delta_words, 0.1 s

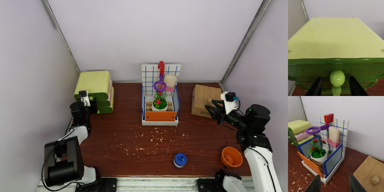R 311 576 414, -56 21 80, 82 1 57, 44. L -328 698 539, -7 27 96, 100 0 7, 45. Camera 883, -1 78 63, 100 1 0

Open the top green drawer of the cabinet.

R right 0 L right 2 up 6 away 3 tipaway 1
